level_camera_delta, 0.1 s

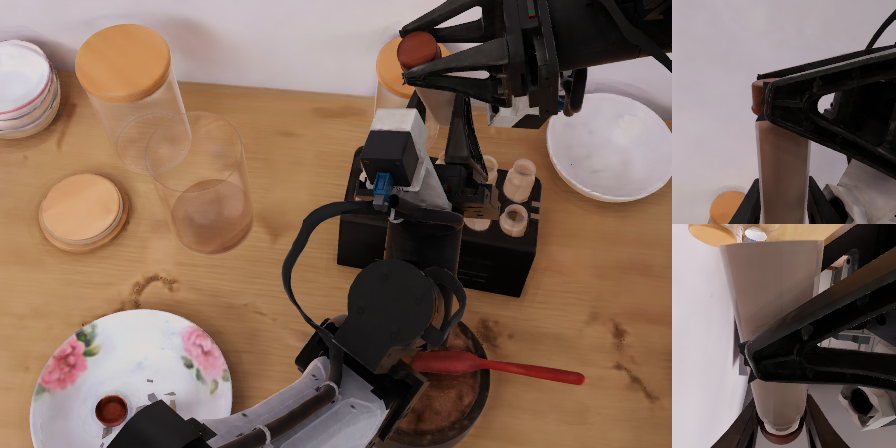R 61 426 375, -97 25 -2, 5 12 -99, 31. L 83 488 382, 14 -35 92, 91 -32 -26, 29. Camera 799, 0 88 48, 100 0 0

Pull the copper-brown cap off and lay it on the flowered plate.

R498498499500500500483 L500504501500500500485
